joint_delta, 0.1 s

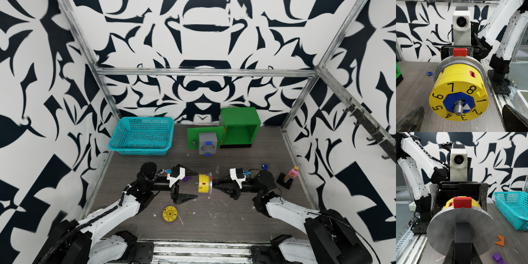R joints 24 79 24 62 -67 7, 211 -43 240, -1 100 4, 100 1 -2, 14. L joints -28 70 30 32 62 7, 206 39 243, 1 -100 -6, -100 -2 2, 92. Camera -60 27 873, 65 0 -76, 2 -100 1

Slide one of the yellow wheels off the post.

R500500500500500500486 L485518520516482494501
